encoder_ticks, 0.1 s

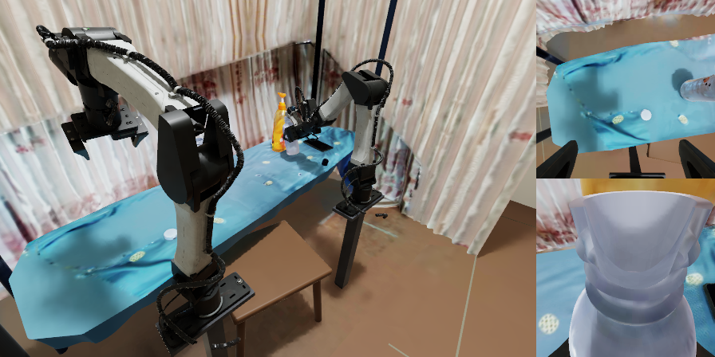R joints -12 96 46 16 -4 -6, 445 -397 555, 82 -11 -55, -10 -99 5, 61. L joints 13 77 99 -83 7 11, 279 353 771, 51 -1 -86, 0 -100 1, 94. Camera -357 444 1017, 64 -57 -52, -66 -75 0
1908,3135,2577,2225,2003,1978,61,2196,2919,3177,1104,2126,2170,94

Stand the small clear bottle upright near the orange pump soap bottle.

1889,3085,2442,2434,1969,2002,21,2196,2919,3177,1104,2126,2170,94
